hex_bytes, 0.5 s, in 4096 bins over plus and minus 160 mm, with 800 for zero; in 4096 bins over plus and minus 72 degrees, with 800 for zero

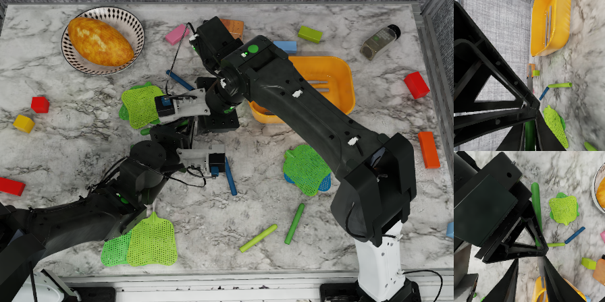R -42 698 331, -43 90 -2, -22 -9 97, 36. L -65 715 339, 41 28 87, 4 95 -32, 12. Camera 850, 2 93 36, 100 -2 0

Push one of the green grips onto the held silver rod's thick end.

7FD7EF8068077FD8049B77EC7EB8088057EB7FBFFF
